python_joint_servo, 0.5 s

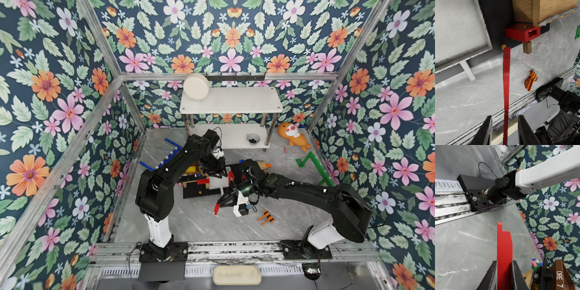R joints 48 88 52 -6 -58 -92, 146 61 190, -37 86 -36, 43 50 75, 16. L joints -29 104 91 -68 33 -23, 284 48 175, -15 -52 -84, -10 -84 54, 29. Camera -125 84 908, 63 -1 -78, -2 -100 0
right.servo_j([0.832, 1.542, 0.916, -0.105, -1.020, -1.604])
right.gripper.move(0.016)
left.servo_j([-0.498, 1.815, 1.585, -1.178, 0.570, -0.405])
left.gripper.move(0.029)

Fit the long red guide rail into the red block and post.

right.servo_j([0.836, 1.542, 0.937, -0.074, -1.052, -1.609])
right.gripper.move(0.000)
left.servo_j([-0.498, 1.815, 1.582, -1.178, 0.570, -0.405])
left.gripper.move(0.030)
